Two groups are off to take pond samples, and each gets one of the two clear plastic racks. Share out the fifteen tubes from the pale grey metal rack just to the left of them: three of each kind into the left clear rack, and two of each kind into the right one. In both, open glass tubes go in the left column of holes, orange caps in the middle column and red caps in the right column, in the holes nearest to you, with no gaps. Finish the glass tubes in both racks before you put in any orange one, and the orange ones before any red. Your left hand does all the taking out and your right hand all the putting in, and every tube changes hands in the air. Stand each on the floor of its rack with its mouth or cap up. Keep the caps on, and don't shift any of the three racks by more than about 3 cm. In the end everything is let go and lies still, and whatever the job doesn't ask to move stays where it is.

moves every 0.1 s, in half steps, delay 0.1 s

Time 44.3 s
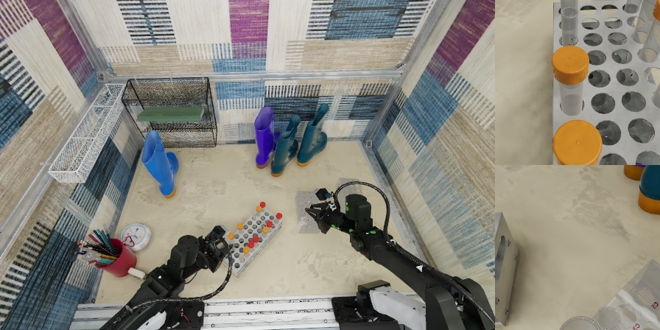C551 R544695353438550560571504570014 L477696322561551561570500429035

R500514503501500498500 L500500500500500500475
R499530504502500494500 L498500499499500502486
R498540503503500492500
R496540505503498492500 L498492499
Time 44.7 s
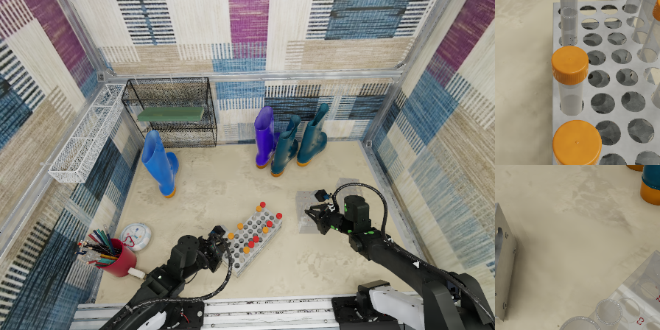C551 R544699352438552559571505570014 L477696322561551561570499429014

R498536506505498494500 L500486497496500505500
R500518507506498495500 L500470497496500505507
R499510504506498495500 L500454497495500506500
R499498504508498496517 L500436500
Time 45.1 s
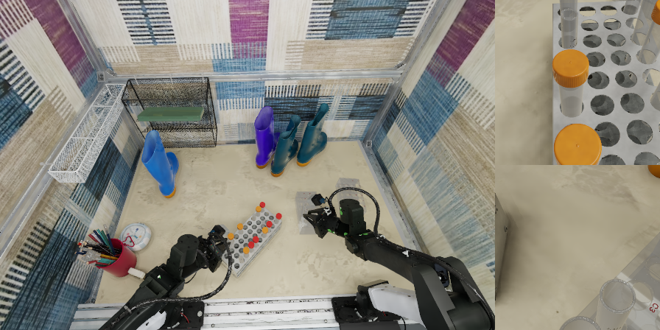C551 R544706352440555558572505570014 L477694322561552560570499429014

R498496503508498496517 L498428499
R500498500505498496511 L496426495498498506500
R502500497 L496428492496498505500
R513492482502496497500 L496430492495500506500
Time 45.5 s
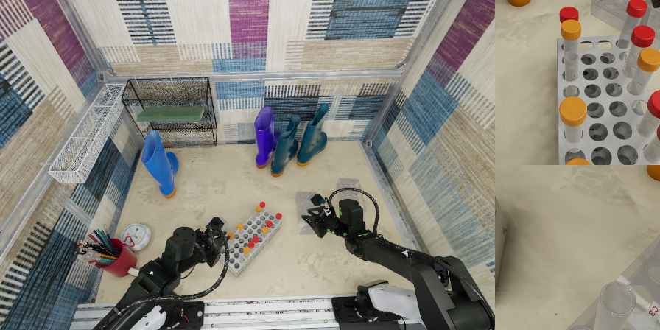C551 R544705352440555559572504570030 L477682322562551561570500429014

R526486469500496497500 L495430494495498506500
R525462461500492497500 L500432497495502506500
R522448461498490499500 L503432500496504505500
R495438471496478499500 L508446506496508505500
